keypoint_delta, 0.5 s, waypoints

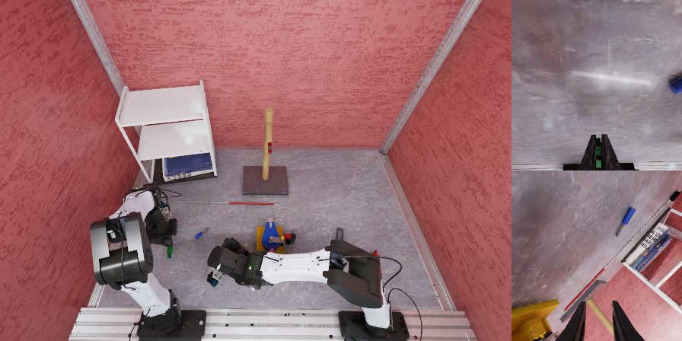R -83 816 343, -30 62 73, -69 -67 28, 26. L -301 848 356, 11 98 -17, 98 -7 20, 5. Camera 901, 1 77 63, 100 -1 0

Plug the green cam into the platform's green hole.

R500500500497497502503503499 L582496540558471467574485490
